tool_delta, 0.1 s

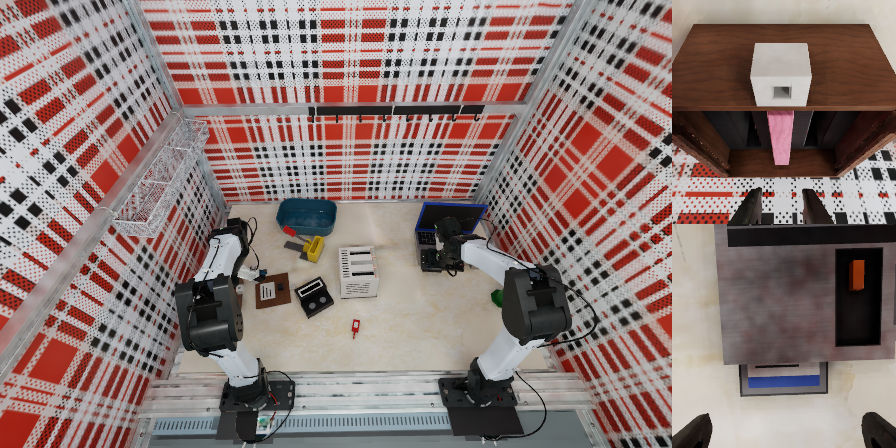R 351 831 524, 3 93 36, 100 0 -7, 90. L -363 774 422, -50 86 -6, 14 2 -99, 24. Camera 896, 0 76 65, 100 0 0

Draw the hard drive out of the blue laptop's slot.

R499499524500501499501 L500500500500500500499
